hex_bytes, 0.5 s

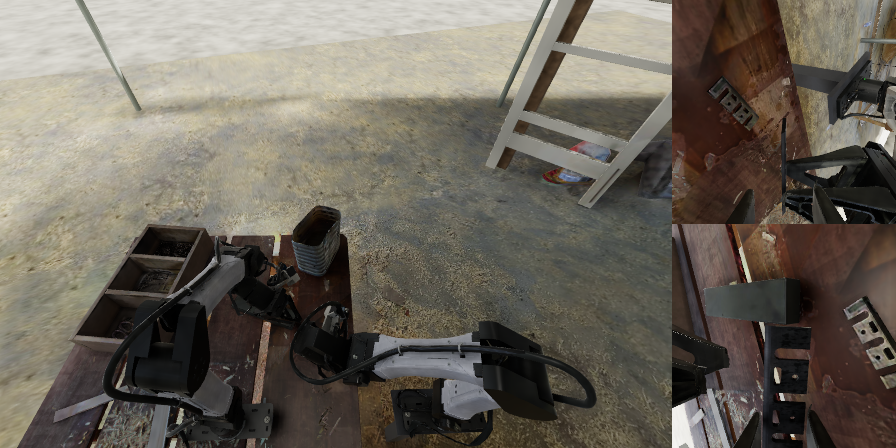R -76 739 244, -51 73 45, 71 65 -25, 25. L -107 715 292, 70 67 -25, 64 -74 -21, 32. Camera 849, 1 75 66, 100 -1 0

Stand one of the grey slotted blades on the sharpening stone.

80080680280180380FD5A82D7FA89A7F17B57F5AAC
